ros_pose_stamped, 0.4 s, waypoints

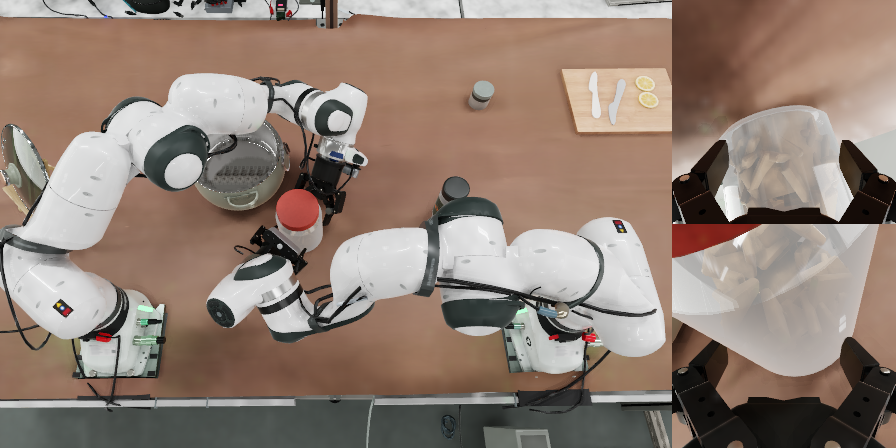R 198 114 44, 69 -30 -66, -58 -77 -26, 88. L 263 60 36, -70 31 -64, -58 -78 25, 88. Camera -223 -5 1148, 39 0 -92, 0 -100 0
right_pose: {position: {x: 0.1981, y: 0.1138, z: 0.0441}, orientation: {x: 0.846, y: -0.339, z: 0.412, w: 0.011}}
right_gripper: {position: 0.0880}
left_pose: {position: {x: 0.2628, y: 0.0597, z: 0.0355}, orientation: {x: -0.844, y: 0.332, z: 0.421, w: 0.018}}
left_gripper: {position: 0.0878}

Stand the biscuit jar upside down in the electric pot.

right_pose: {position: {x: 0.1950, y: 0.1171, z: 0.0469}, orientation: {x: 0.844, y: -0.331, z: 0.422, w: 0.009}}
right_gripper: {position: 0.0879}
left_pose: {position: {x: 0.2655, y: 0.0591, z: 0.0454}, orientation: {x: -0.843, y: 0.332, z: 0.422, w: 0.008}}
left_gripper: {position: 0.0880}
